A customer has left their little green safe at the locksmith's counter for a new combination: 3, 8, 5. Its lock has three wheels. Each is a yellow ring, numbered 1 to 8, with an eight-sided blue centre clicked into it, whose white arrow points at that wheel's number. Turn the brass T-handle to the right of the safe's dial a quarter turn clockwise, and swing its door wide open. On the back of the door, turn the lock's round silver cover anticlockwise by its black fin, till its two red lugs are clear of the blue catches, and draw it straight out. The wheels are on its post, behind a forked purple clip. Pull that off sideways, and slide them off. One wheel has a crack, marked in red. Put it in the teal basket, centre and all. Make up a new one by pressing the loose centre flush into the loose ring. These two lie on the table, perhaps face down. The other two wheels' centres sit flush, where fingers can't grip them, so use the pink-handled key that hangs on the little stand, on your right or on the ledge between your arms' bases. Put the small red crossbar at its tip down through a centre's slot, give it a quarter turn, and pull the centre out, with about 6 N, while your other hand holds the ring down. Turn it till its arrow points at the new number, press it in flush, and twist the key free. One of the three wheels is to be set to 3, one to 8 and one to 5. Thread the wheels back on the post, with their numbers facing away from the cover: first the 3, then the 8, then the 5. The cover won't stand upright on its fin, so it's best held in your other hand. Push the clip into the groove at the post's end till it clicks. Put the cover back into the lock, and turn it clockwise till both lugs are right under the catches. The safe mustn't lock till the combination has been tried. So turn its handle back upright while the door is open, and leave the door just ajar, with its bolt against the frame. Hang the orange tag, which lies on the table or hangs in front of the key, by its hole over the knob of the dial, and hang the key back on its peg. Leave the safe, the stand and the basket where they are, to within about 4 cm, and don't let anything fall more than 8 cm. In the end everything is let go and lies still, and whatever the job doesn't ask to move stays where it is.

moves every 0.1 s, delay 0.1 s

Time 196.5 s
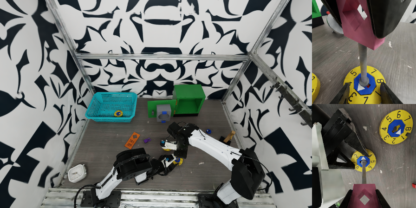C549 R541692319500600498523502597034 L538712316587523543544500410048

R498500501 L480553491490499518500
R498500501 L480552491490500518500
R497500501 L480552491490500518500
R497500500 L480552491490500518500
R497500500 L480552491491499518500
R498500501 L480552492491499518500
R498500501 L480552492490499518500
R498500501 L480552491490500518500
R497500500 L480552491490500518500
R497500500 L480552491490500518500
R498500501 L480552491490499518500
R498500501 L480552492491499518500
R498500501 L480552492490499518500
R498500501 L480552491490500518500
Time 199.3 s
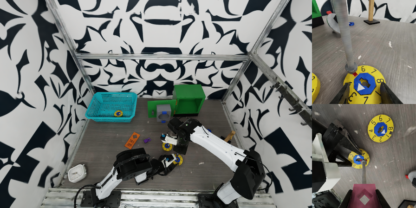C549 R542683324499600502547498588034 L538712316587523543544500410048

R520484511496573500490 L480552491490499518500
R516488513496575501490 L480552491491499518500
R513492515495577502490 L480552491490499518500
R506498519495577504490 L485538494493500512500
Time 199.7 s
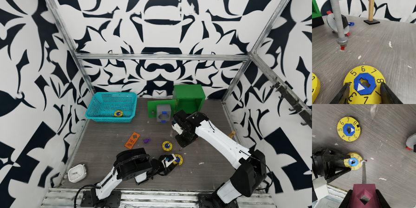C549 R546678329499600504593500538034 L538712316587523543544500410048

R499500524496578506490 L491524496496500507500
R493502528498578508490 L494512498498500503500
R489503531500578510490 L497498500500499499500
R488503534501578511490 L493488499
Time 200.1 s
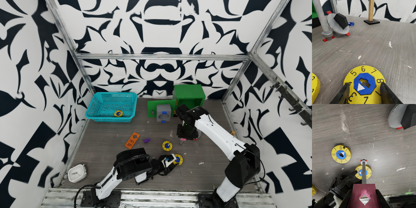C549 R545679338497600507594505467034 L538712316587523543544500410048

R488502537502578511490 L489478497
R491502527501558508490 L485474502499498500500
R495501515499537506490 L484477509499496500500
R500501504498520503490 L480494522498493503500
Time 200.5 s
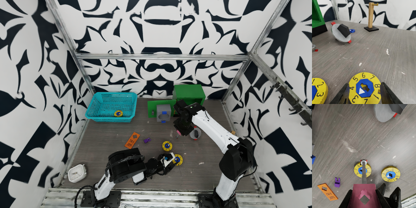C549 R540679347494599512560514421034 L536701316588518544544500410048

R502500501498512501490 L475508533497490505500
R502501501498508501490 L473514540496488505500
R502501501499505501490 L475511541497488504500
R502501501499504500490 L477507541498488503500
